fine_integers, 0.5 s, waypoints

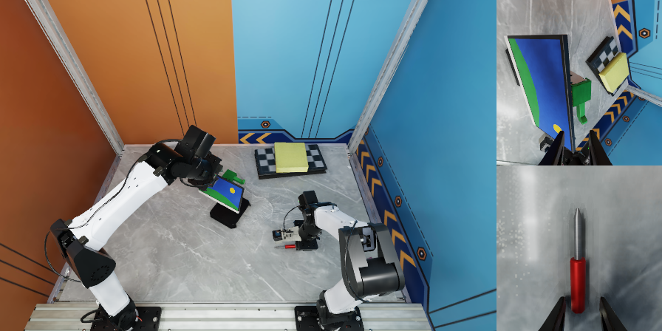R 236 -244 19, 2 17 -98, 100 7 3, 32. L 353 31 287, 49 -33 -80, 66 -45 59, 24. Camera -126 -66 896, 64 0 -77, 0 -100 0
23615,-24436,1858,-20591,-22228,-2166,3204,35279,3095,28679,22562,11894,3942,2384

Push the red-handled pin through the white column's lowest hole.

23231,-24233,1404,-20619,-22050,-1921,3338,35274,3090,28678,22563,11892,3941,2442
